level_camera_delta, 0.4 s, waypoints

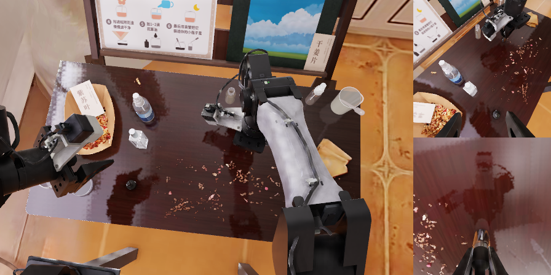R 100 720 185, -1 100 -2, 33 2 94, 18. L -192 553 117, 63 68 37, 52 -2 -85, 53. Camera 760, 0 97 25, 100 0 0

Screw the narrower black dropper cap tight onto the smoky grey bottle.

R499489506504547500495 L500500500500500500501
